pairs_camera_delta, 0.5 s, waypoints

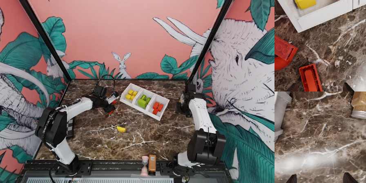R 288 137 826, 4 44 90, 98 14 -11, 55. L -187 109 934, 36 25 90, 62 66 -43, 54. Camera 887, 1 -63 -77

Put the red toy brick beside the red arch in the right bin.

R: position x=+0 y=+0 z=+0 rotation rx=+0.1 ry=+0.0 rz=+0.0 grip=-1 | L: position x=-35 y=+13 z=-1 rotation rx=-2.5 ry=-6.9 rz=-14.3 grip=+1
